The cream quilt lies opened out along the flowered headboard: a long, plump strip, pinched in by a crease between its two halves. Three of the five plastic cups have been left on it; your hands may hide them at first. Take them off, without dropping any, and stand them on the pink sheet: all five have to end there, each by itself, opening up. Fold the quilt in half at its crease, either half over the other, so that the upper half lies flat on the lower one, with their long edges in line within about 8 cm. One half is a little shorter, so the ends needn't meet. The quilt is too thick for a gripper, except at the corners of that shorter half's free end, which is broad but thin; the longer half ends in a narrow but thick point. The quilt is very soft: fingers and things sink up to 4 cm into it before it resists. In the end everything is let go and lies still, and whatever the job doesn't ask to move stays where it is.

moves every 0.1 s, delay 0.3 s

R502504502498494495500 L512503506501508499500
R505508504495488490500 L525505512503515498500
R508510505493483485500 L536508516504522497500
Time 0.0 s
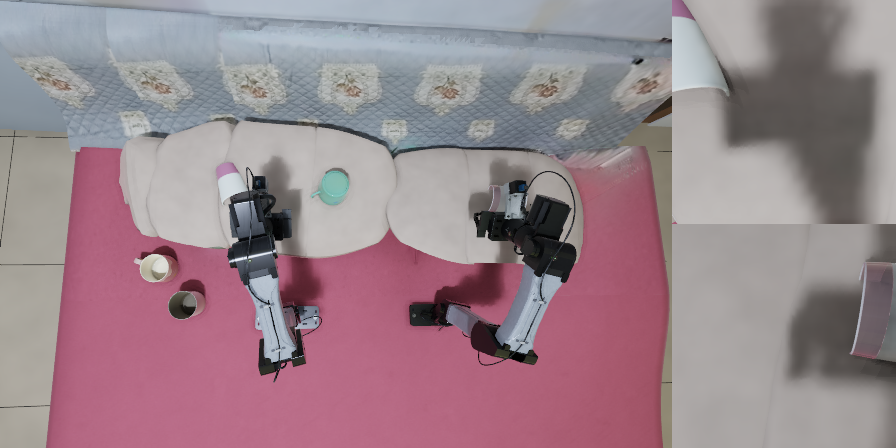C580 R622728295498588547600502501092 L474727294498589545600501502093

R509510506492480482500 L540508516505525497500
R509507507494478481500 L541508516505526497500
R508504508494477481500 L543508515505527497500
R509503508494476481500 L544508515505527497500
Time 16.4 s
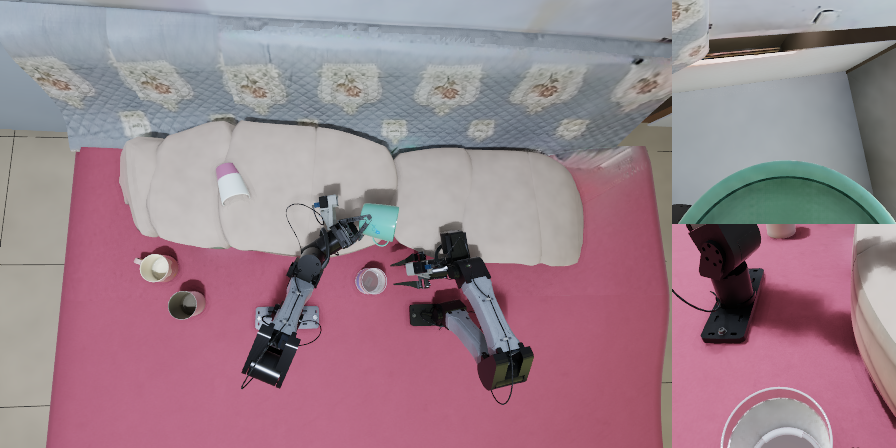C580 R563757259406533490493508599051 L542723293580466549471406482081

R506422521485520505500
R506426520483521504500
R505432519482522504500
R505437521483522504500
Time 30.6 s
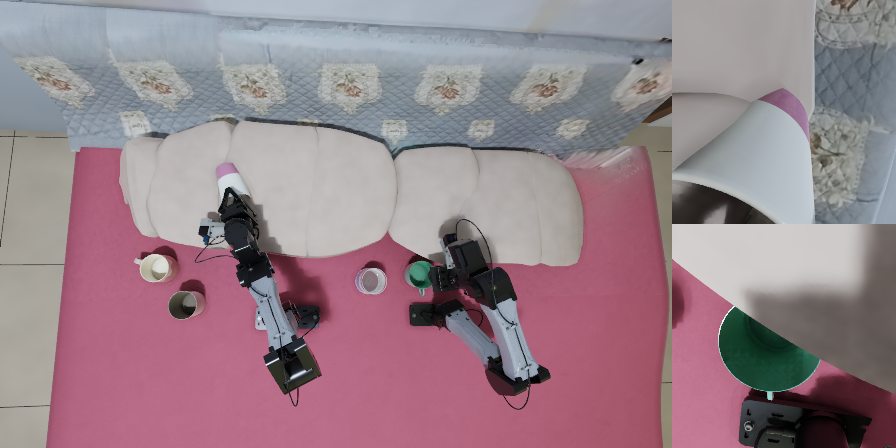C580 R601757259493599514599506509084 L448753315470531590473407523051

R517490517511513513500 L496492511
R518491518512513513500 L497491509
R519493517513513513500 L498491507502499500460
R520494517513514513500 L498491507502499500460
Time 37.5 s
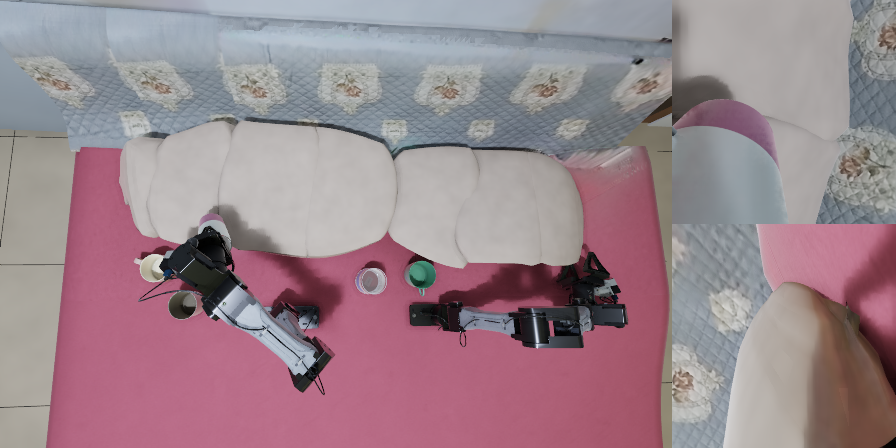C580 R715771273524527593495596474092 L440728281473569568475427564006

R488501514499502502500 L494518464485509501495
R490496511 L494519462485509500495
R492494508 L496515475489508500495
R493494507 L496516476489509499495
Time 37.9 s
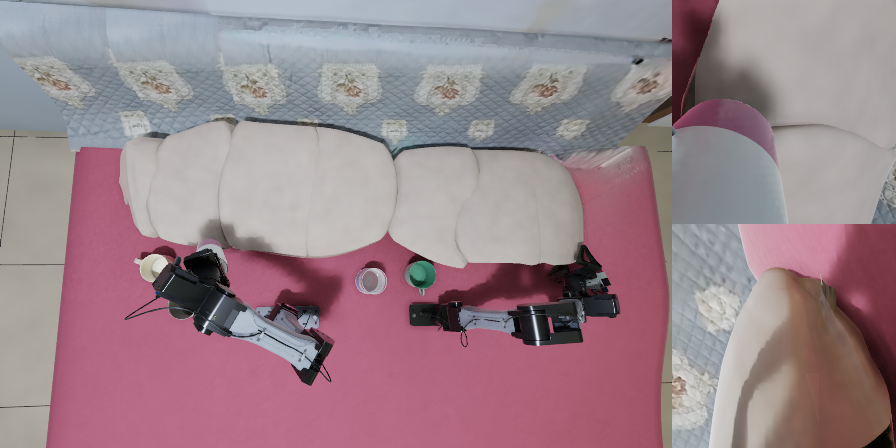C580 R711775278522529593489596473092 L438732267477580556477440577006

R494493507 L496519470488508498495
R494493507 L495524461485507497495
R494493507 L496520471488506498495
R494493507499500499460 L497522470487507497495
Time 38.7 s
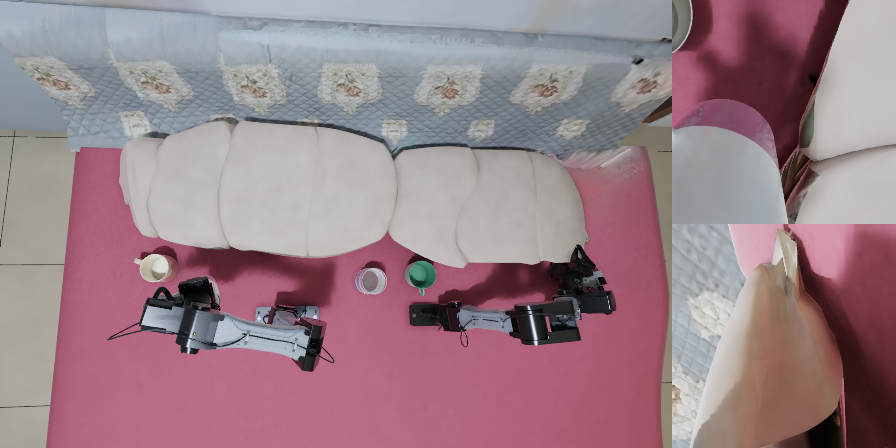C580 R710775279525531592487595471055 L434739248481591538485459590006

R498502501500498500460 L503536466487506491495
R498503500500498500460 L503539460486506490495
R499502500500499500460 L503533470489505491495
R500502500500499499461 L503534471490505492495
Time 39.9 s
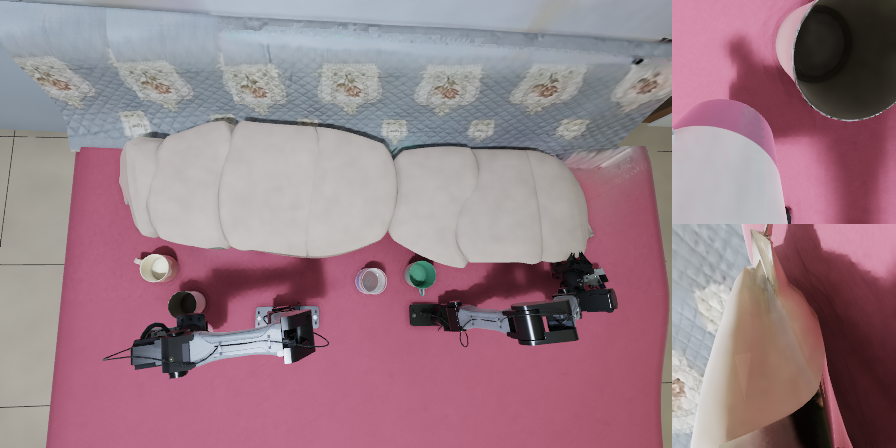C580 R709773280524530592489595472040 L429762221489599511494488599006

R501502499 L512545492497501492495
R501502499 L514540494498500491495
R501502499 L517536496499500491495
R501502499 L514535497499499493495
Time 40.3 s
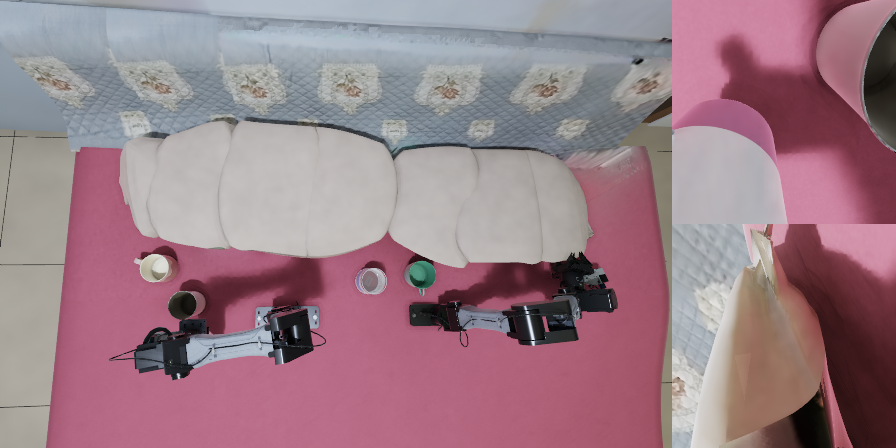C580 R709773280524530593489595472040 L427772217491599506497493600006

R501502499 L515535498499499493495
R501502499 L517533498500499491495
R502493501503500498490 L517525498500499491495
R503484502507500495490 L516519498500499492495
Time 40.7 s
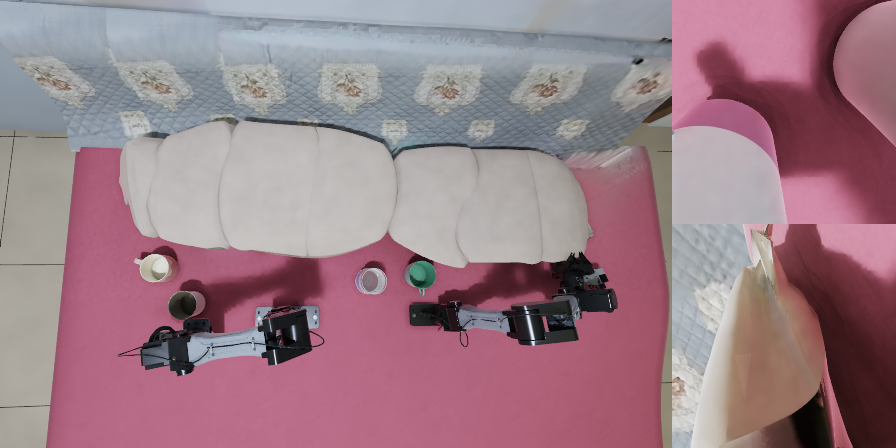C580 R709773280524530593490595472040 L428780216492599505497494600006

R502472503509500491490 L516514498500499493531
R502462504510500492490 L515513498500499493531
R502452505509500491490 L515507498500498493519
R501446505508500490490 L515502499500498493500
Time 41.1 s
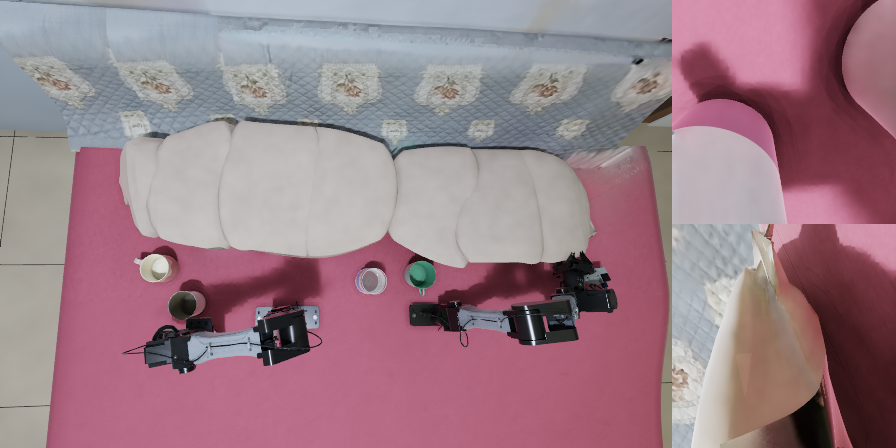C580 R709770281524523594501597476040 L428783216493600506498494600017

R500449503506501492490 L513499499500499494500
R500454501505501495490 L509490499500499496500
R500459500505502496490 L505481498
R501462499505502497490 L501481498
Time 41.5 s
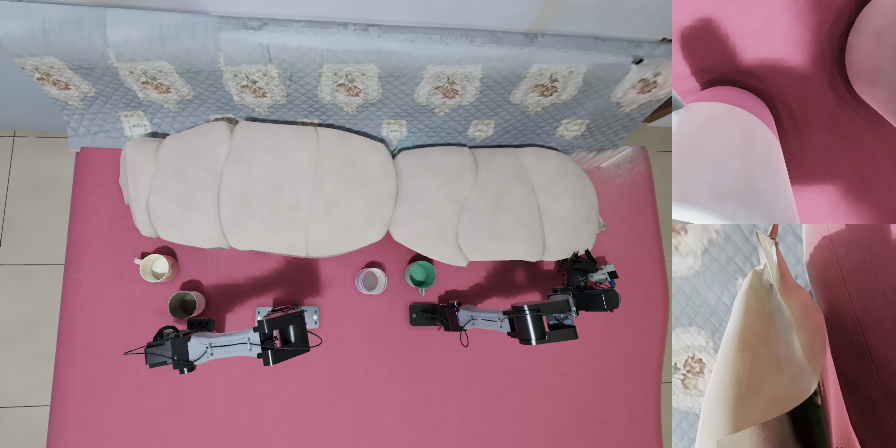C580 R710764283524516596512598481039 L430784216496600506497494600036

R501464499504502498490 L500483498
R501465499504502498490 L503485498
R501465499504502498490 L503485498
R501469499504502499490 L502486498
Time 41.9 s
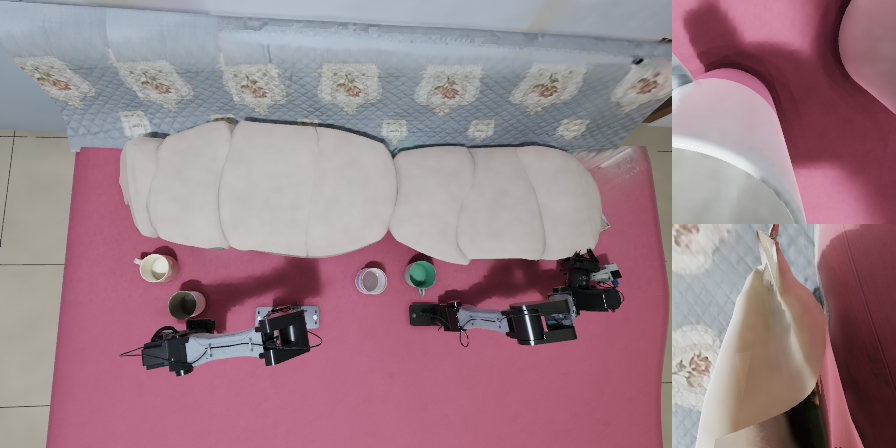C580 R710763283525515596514597482038 L430779216498600506497494600036

R502476499503501501490 L502487498
R504485500502501502490 L502487498
R503492500 L503487498
R502498499 L503488498
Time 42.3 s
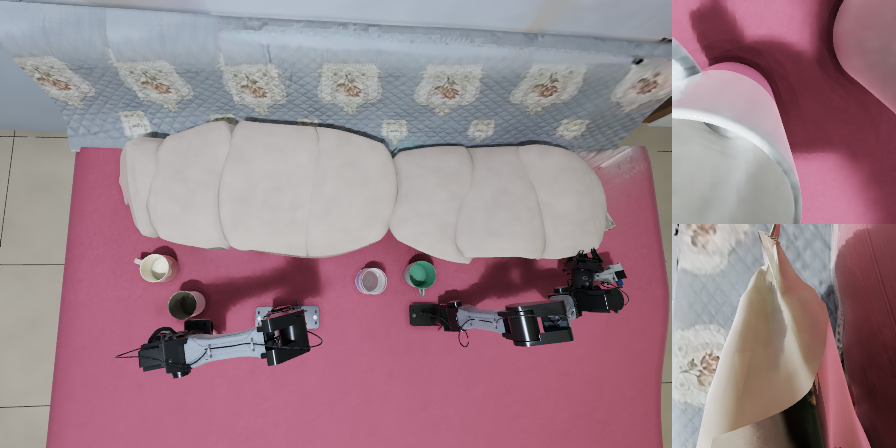C580 R709756283525512596517597484038 L430775216498600506497494600036

L503491498
L503494498
L504495498
L504496498
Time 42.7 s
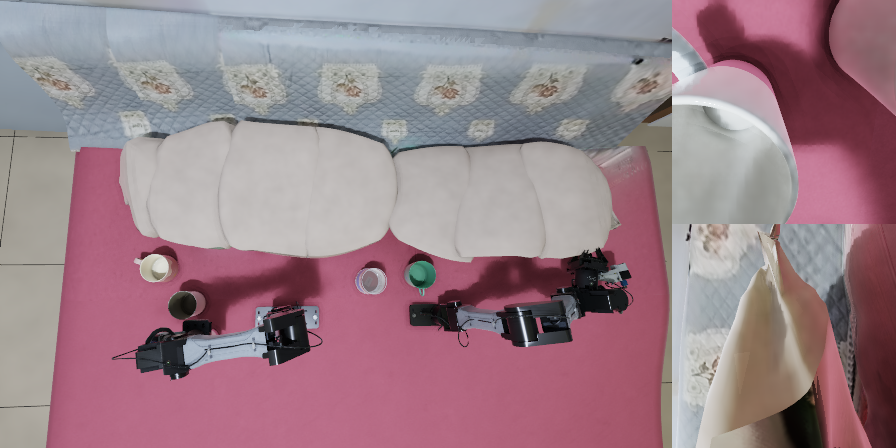C580 R710754283525511596515598485038 L430772216498600506497494600036

L503496498
L502496499
L501497499
hold
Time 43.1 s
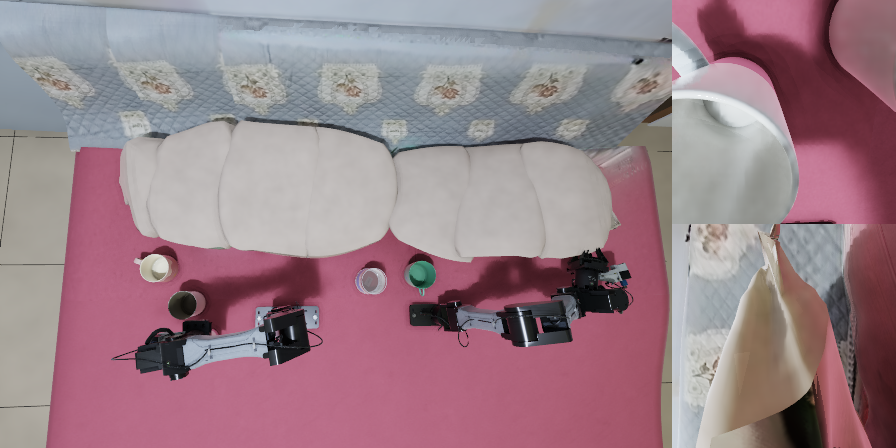C580 R710754283525511596515598485038 L431772216498600506497494600036

hold
hold
hold
R500505500499501505490 L500485501
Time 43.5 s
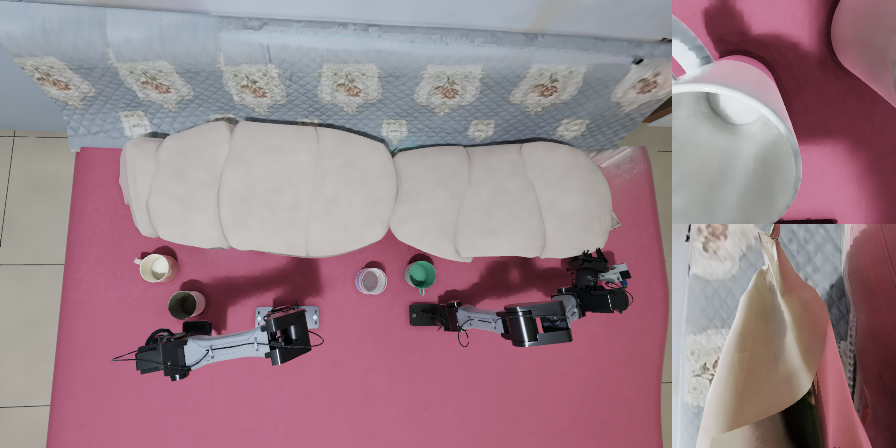C580 R710754283525511596515598485038 L431771216498600505496494600036

R500511499499501510490 L499470502
R500514499498501513490 L494461502
R498520498497501514490 L487465511501503504465
R497526498497500513490 L482472519502505504465
R495532498496499513490 L480477526503507503489
R494536499496498510490 L477482531504507503500
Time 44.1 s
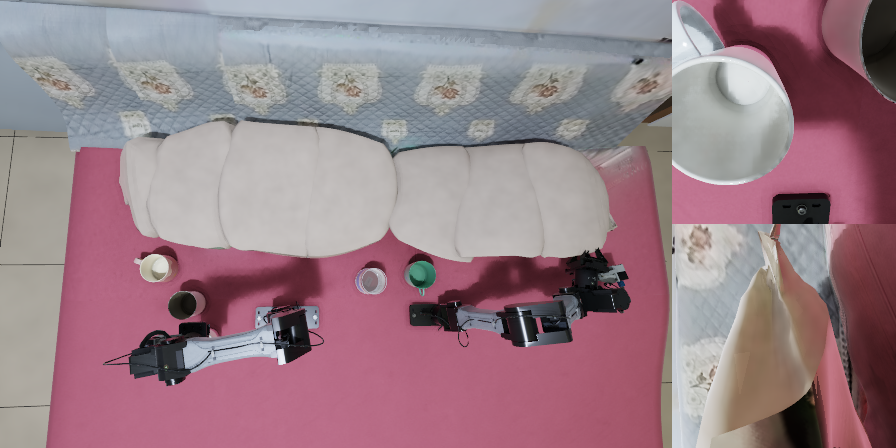C580 R711757282527517595501598482038 L431758216495600505497495600012

R494539500496497506490 L475486535505508504500
R493543501495496504490 L475489538506508504500
R493542501495496504490 L483496529505505501500
R492542501496495503490 L482498530505505502500
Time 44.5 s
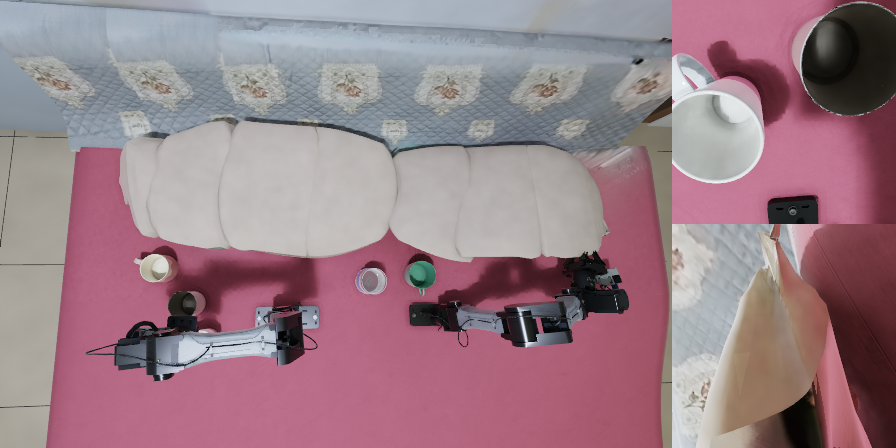C580 R711761281529523593491597479038 L424749223488599506507495600000

R491541501496494502490 L478499535505506503500
R490545501495494502490 L472497542506508505500
R490542501496494502490 L480501531505505502500
R490538501496495501540 L480503532505505502500
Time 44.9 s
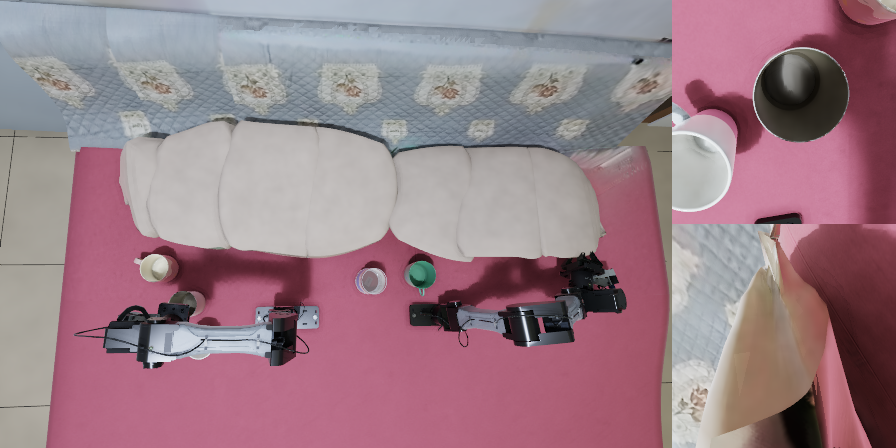C580 R712765280529526592489597476038 L418745231483598509515493599000

R491536501496495500540 L477503536505507504500
R491536501496495501540 L473503544506509505500
R491536501497496502517 L482505533505506502500
R491535501497496502511 L482507533504506501500
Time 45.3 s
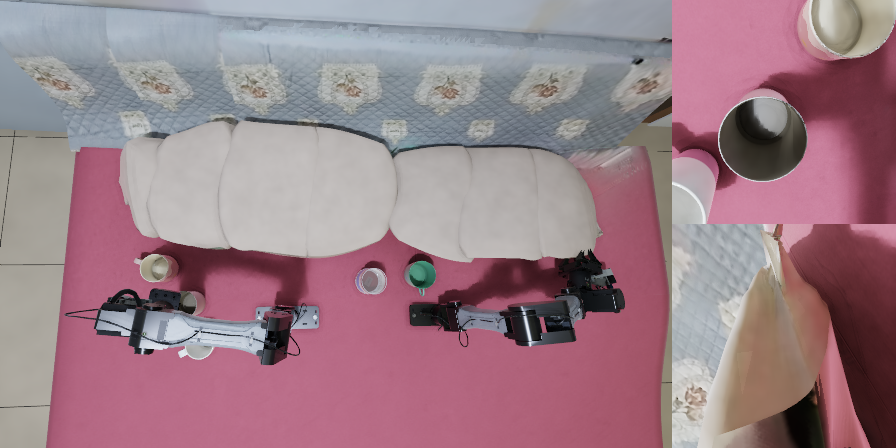C580 R712766280528527592490596475075 L411743240476596514523492597000

R491530500497497502500 L479507537505507503500
R492520500498497501500 L474507545505509505500
R495510500 L484509534504506501500
R498505500 L484510534504506501500
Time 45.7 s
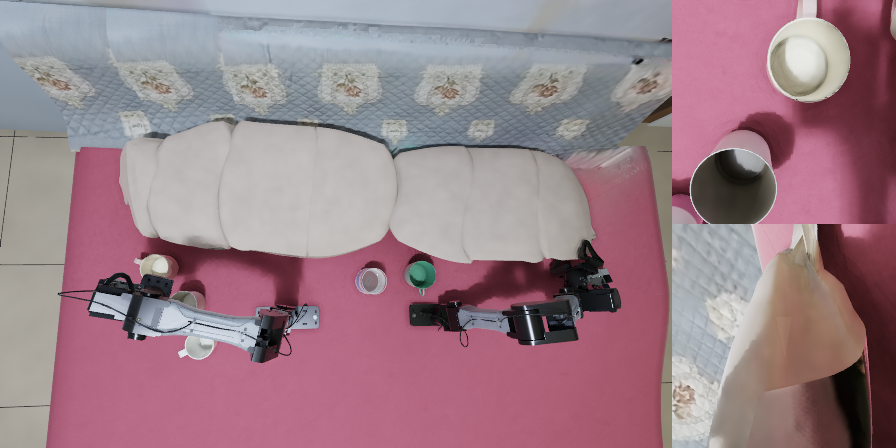C580 R711773280525529592488596473091 L404742250471594518531491595000

R499504500 L480510538504507503500
R499503500 L476511546505509505500
R500502500 L485512535503507501500
L486513535503507501500
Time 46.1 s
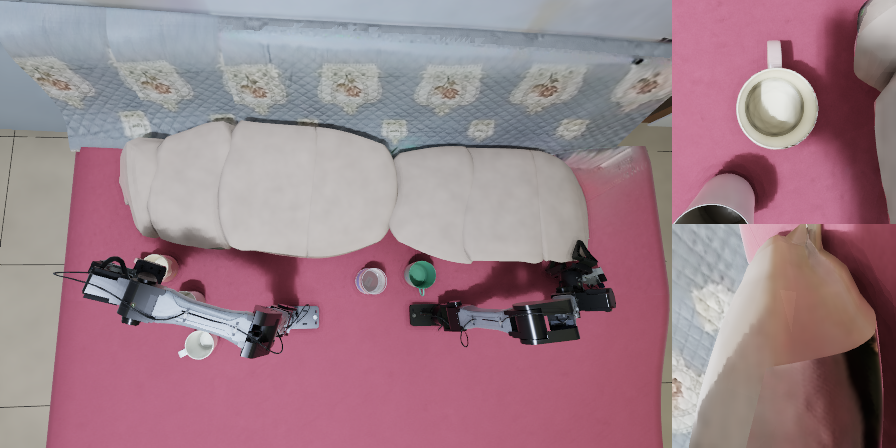C580 R709775280524529593490596472091 L398742259466591523539491592000

L482512539504508503500
L479513547504510505500
L487515536503508501500
R500501504 L488517536503508502500
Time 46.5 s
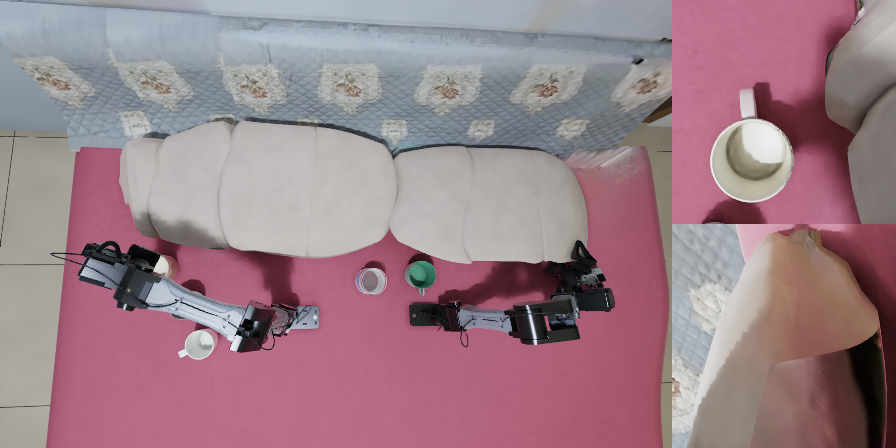C580 R709775280523530593489595472091 L391743268461588528545491589000

R499502508 L484515540503509504500
R499503511 L482518547503511505500
R499502509 L489520536501509501500
R498502511 L489521535501509501500
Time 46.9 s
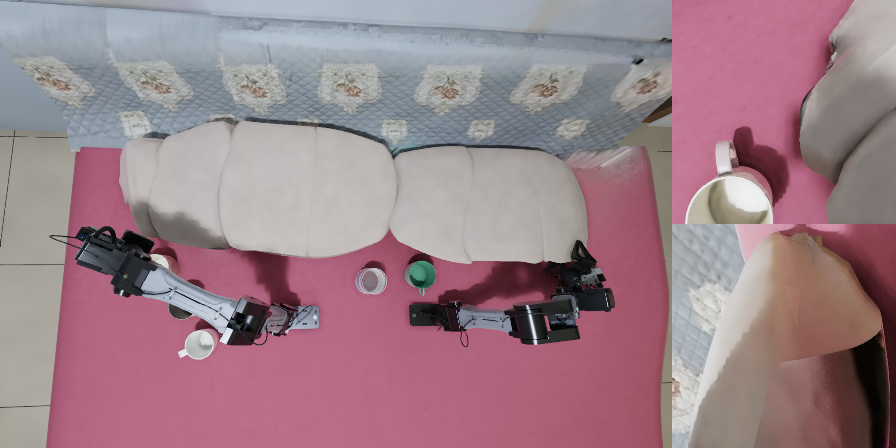C580 R709775281523530593489595472091 L385744278456583534551492586000

R496503513 L485517540503510504500
R495504516 L482518548504512506500
R495504514 L491520537502510502500
R493504514501499503500 L492523537501510502500
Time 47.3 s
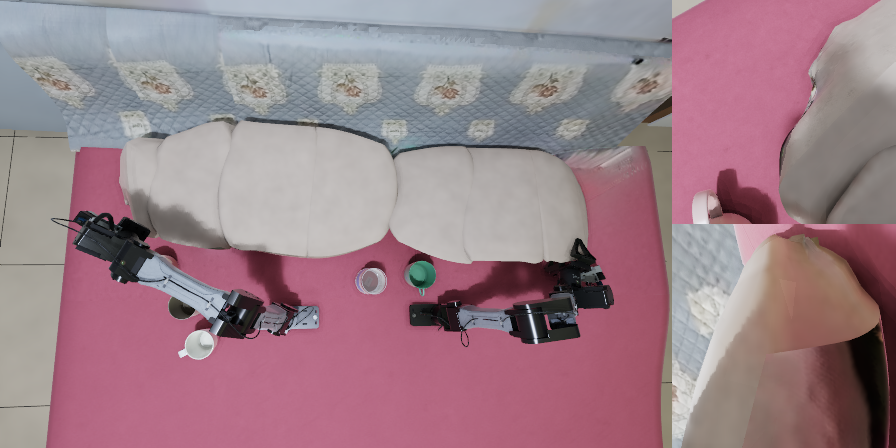C580 R710776282525530592491595471091 L379747287453580538557494582000

R492504515501498503500 L488521541502510505500
R491505517501498504500 L485523549503512506500
R491505515501498503500 L494524537501510502500
R492505513501498503500 L494526537501510502500
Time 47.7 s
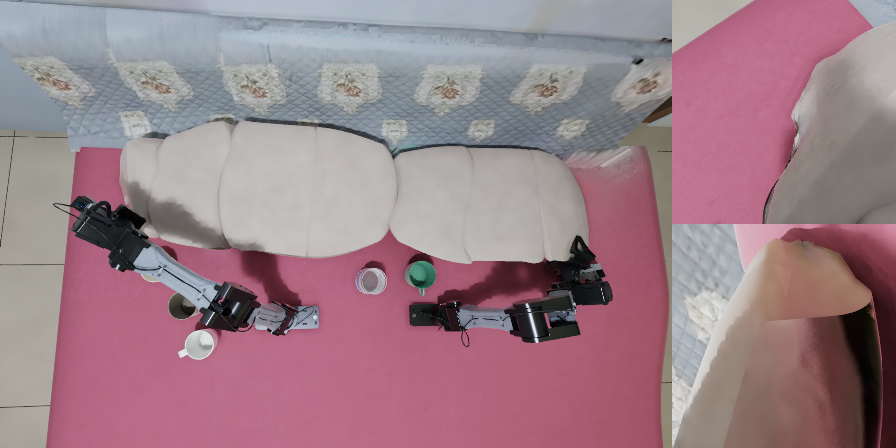C580 R710776284527530591491595471091 L374749297450575544563496577000

R493505510501498503500 L490524541502510505500
R494505509500498503500 L492523539502510504500
R494505508500498502460 L500525528500508500500
R494505508500498502460 L503519518500506498500
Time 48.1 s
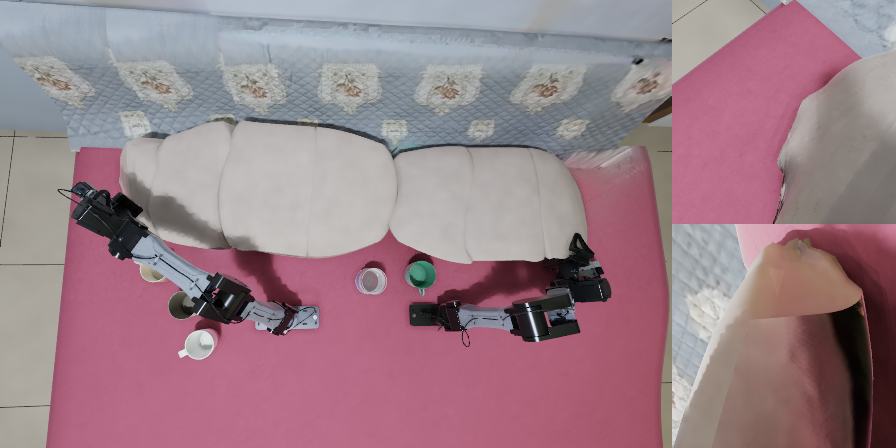C580 R710776286526530592491596472091 L369752307448569550568499573000

R494500507501497501460 L502512514500504499500
R496498504501498499460 L503511514500504499500
R498498503501498499460 L503513514500504499500
R498498502500499499460 L503515513500504498500
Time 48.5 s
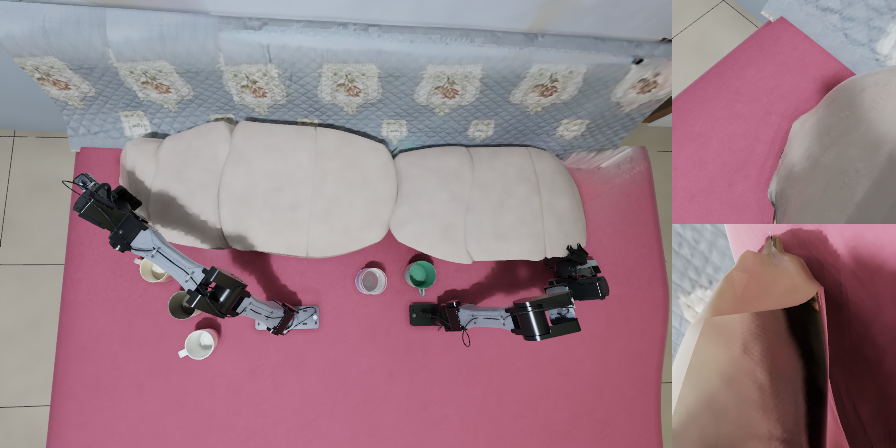C580 R709778288525531592488595472062 L368755310449569551571500571000

R501488502503499496490 L503514511500504498500
R502478502506499494490 L503510508500503498500
R503466502508499491490 L501502504
R503460500509499491490 L501498502
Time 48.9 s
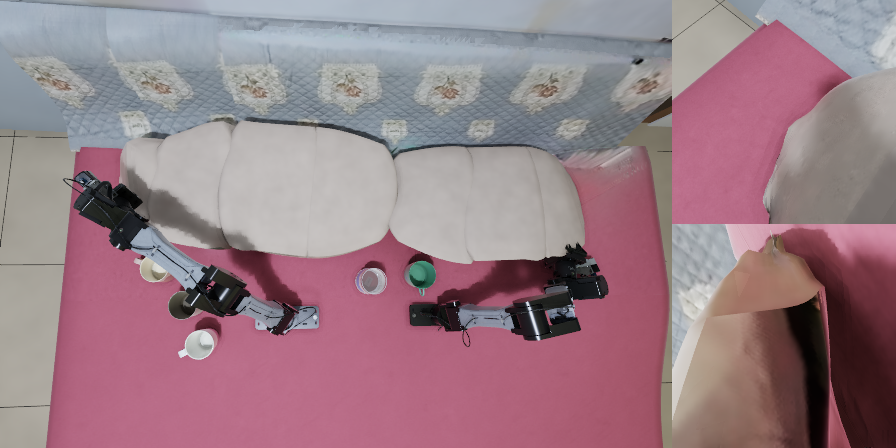C580 R708778288524530592489595472061 L368758313451570552573500569000

R504458499509500492460 L500497501
R504457497507500492460
R504457495506501492460
R505454495505501491460
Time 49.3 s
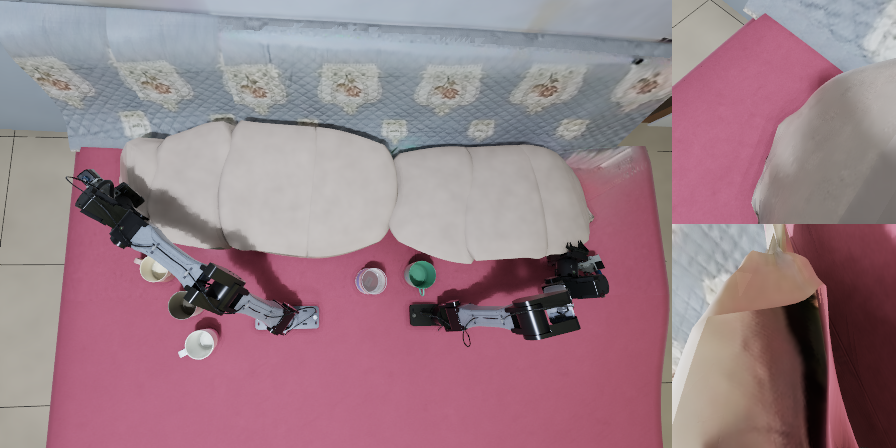C580 R708773291524521595500598478056 L369759314452570553574499568000

R505452495505501490460
R506451494505502489460
R507451494505502489490
R507450493506502489490
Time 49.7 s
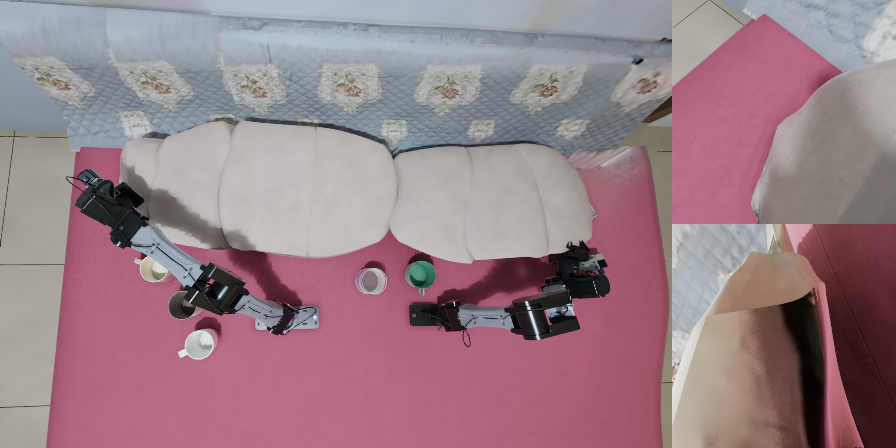C580 R707770291523519595503598480053 L369759314452570553574499568000

R508449493506502489490
R507449493505502489490
R507452492505502491490
R508453492505502491490
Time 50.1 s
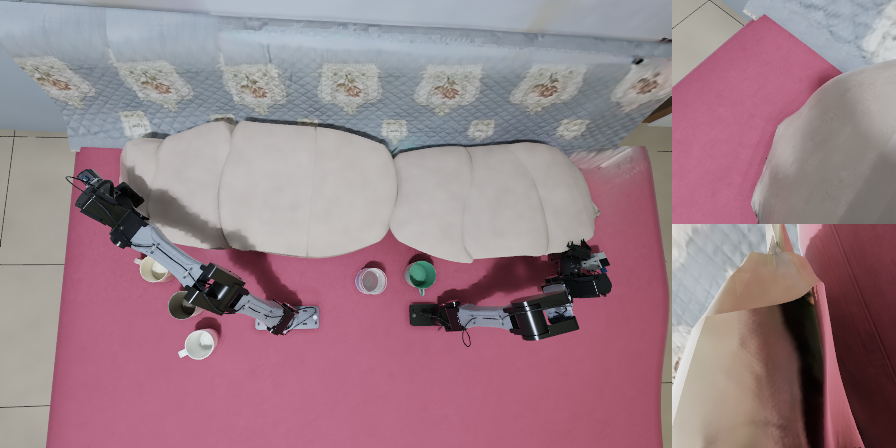C580 R707768292523517596507598481053 L369759314452570553574499568000

R508455492505503492490
R508456492505503492490
R508456492505503492490
R508456492505503493490
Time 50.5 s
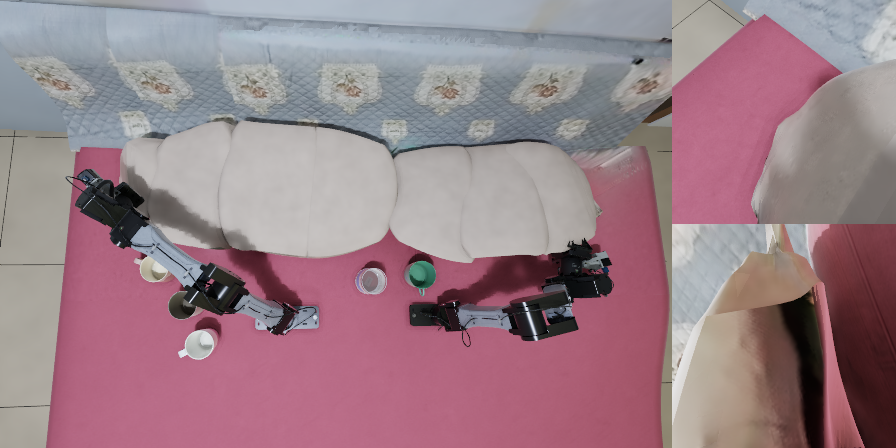C580 R707767292523517596509598481053 L369759314452570553574499568000

R508460492505503494490
R507469495504502496490
R506483495502502499490
R506496495
R505502496
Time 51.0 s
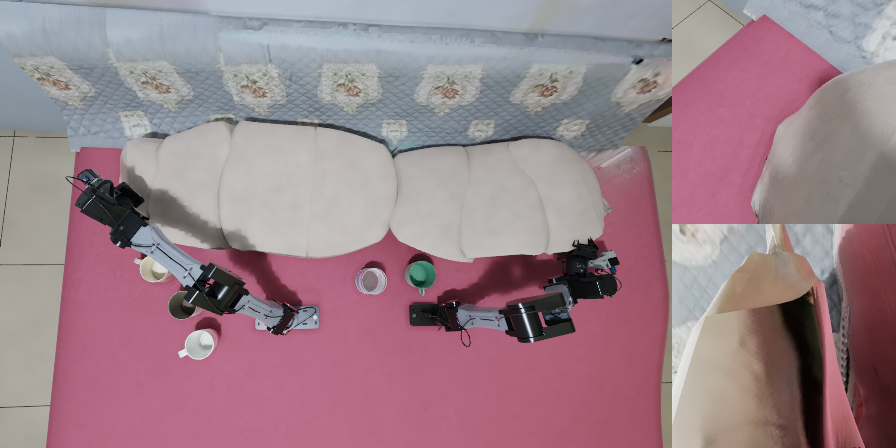C580 R707757292523511597516597485052 L369759314452570553574499568000

R503503498
R502503499
R501503500
R501503500
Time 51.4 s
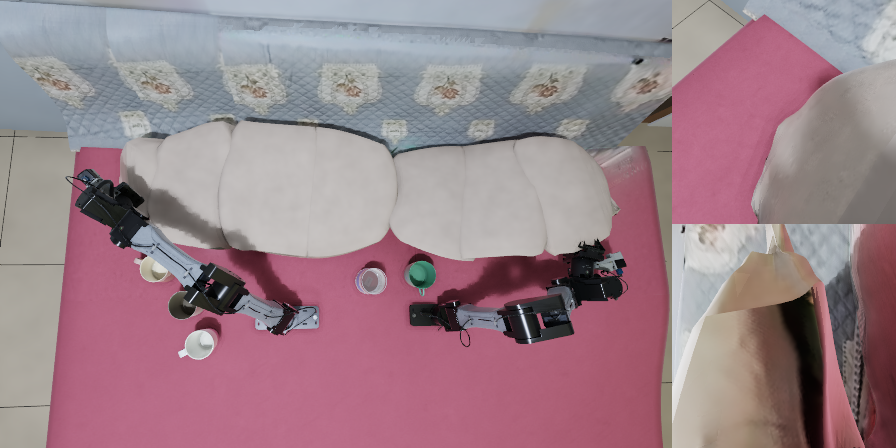C580 R709755291525510596516598486052 L369759314452570553574499568000

R501503500
R501502500
R501502500
R501502500
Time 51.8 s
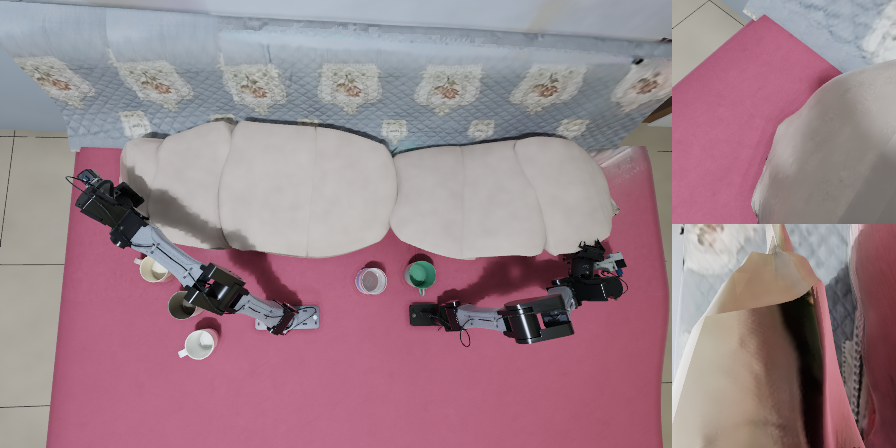C580 R709755291525511596515598485052 L369759314452570553574499568000

R501502500
R501502500
R501502500
R501502500
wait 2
R499509497499502508490
R497517495498504515490
R494529491497506519490
R489536490496507520490
R488531491497505516490
R485537490496504512490
R481542491496502509490
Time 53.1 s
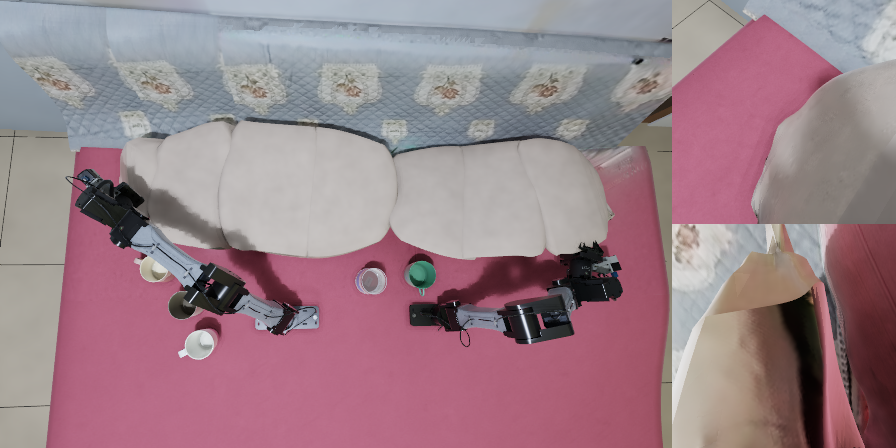C580 R710761289530518594500598481052 L369759314452570553574499568000

R478544492495501507490
R477542494495500504490
R479532497497498502490
R482527499496497502490
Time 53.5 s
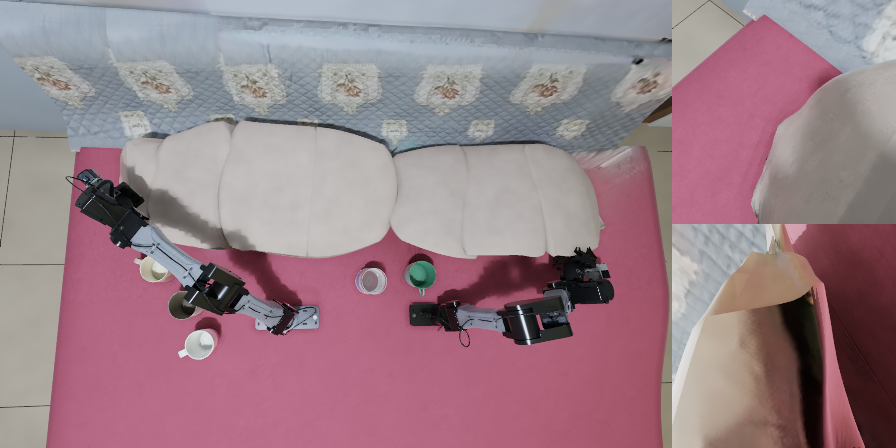C580 R710770284536525590488597478052 L369759314452570553574499568000

R484524500496497502540
R484523500496497501540
R485523500496497501531
R485523500497497502500
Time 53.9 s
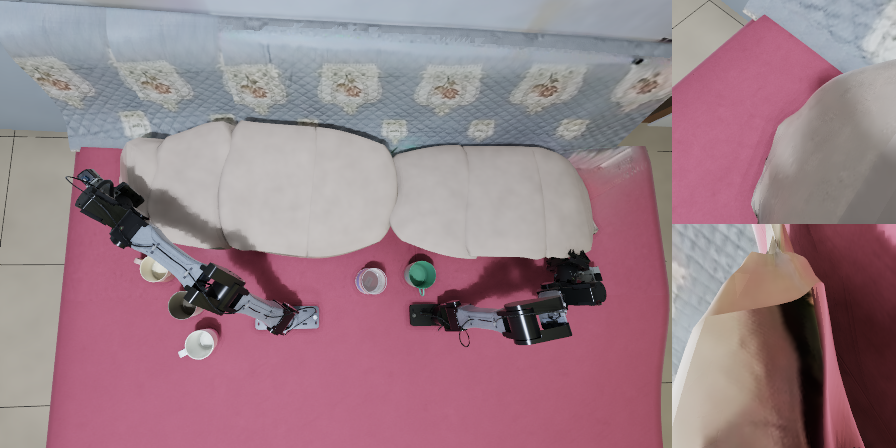C580 R708772284536525590487597478061 L369759314452570553574499568000

R488516500498497502500
R492511501
R495507501
R493503493
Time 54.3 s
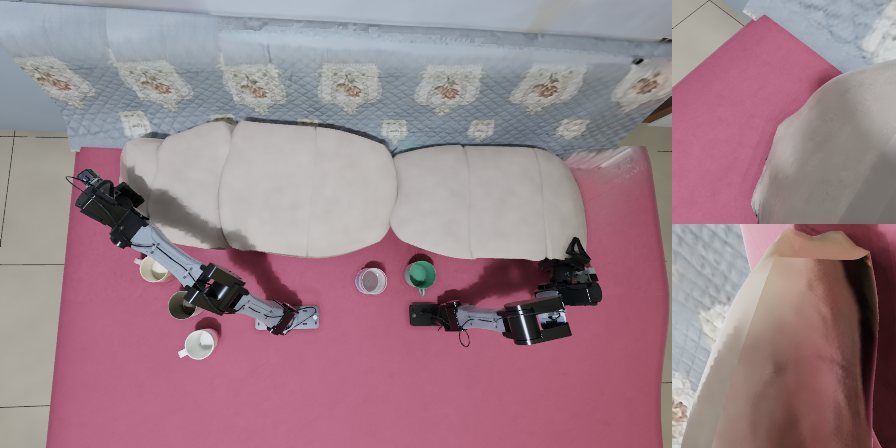C580 R706776283536528589487596475092 L369759314452570553574499568000

R491500485
R486495475
R486491465
R491491474
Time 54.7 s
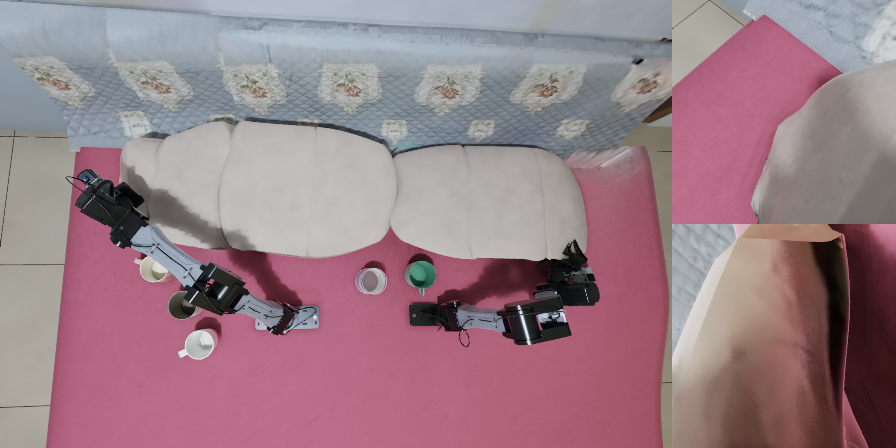C580 R704776282533529590487596474092 L369759314452570553574499568000

R494488477500496496500
R495488478500493496500
R500484481501494494500
R507480483501493490500
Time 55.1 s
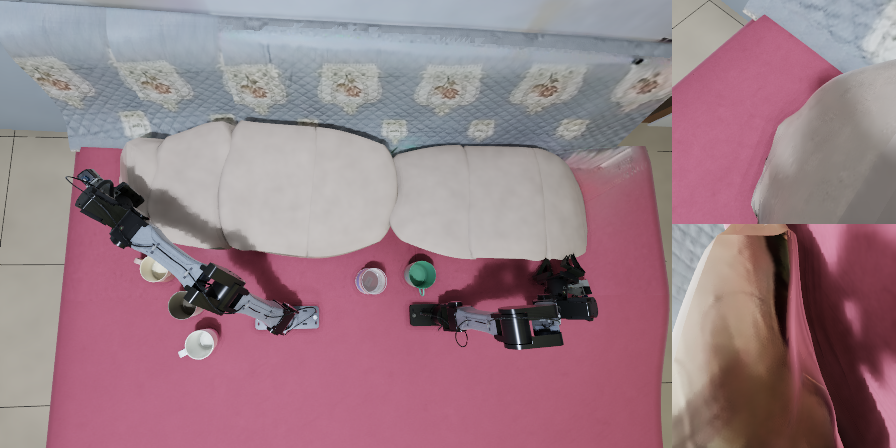C580 R700777272532531589481595473092 L369759314452570553574499568000

R509479486502492491500
R512479487502492490500
R512484489503493490500
R510488492503495492500
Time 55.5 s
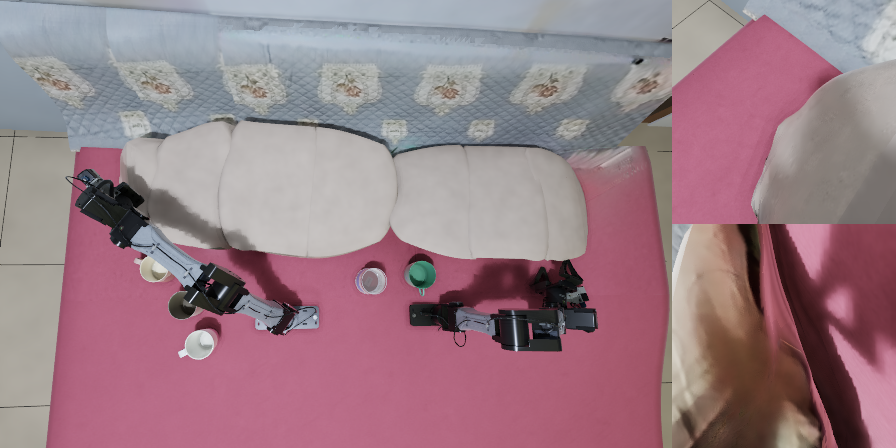C580 R698775266527532591480594473092 L369759314452570553574499568000

R510488492503496493500
R509488493503496495500
R510489492503496495500
R511490493503496495500
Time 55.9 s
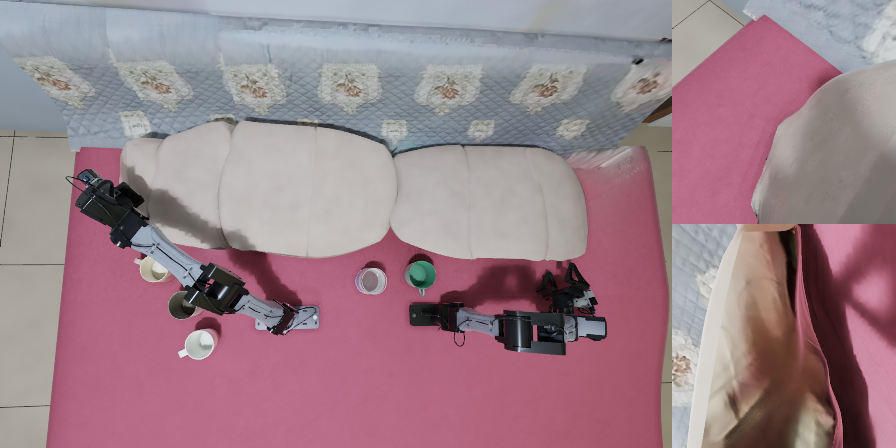C580 R699772263523529593486596474092 L369759314452570553574499568000

R510491495503498495500
R509492497502499495500
R507493498502499497500
R507494497502499497500
